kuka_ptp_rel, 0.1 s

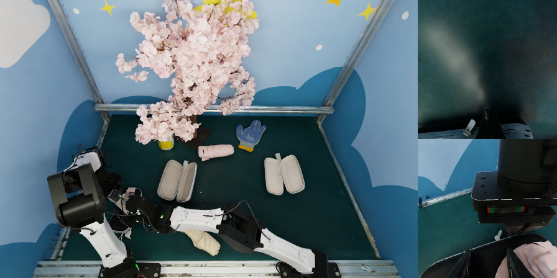R joints 78 154 123 6 8 3, 222 377 53, 39 81 -43, 91 -42 1, 43. L joints 25 107 68 -57 6 -40, 279 407 20, -6 -16 -99, 91 -43 1, 0. Camera -122 67 891, 63 -3 -78, -1 -100 3

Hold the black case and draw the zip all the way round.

R: PTP_REL {A1 0.00, A2 0.01, A3 -0.02, A4 0.07, A5 0.00, A6 0.00}
R: GRIP(44.2)
L: PTP_REL {A1 0.39, A2 -0.60, A3 -0.76, A4 0.31, A5 0.00, A6 -0.12}
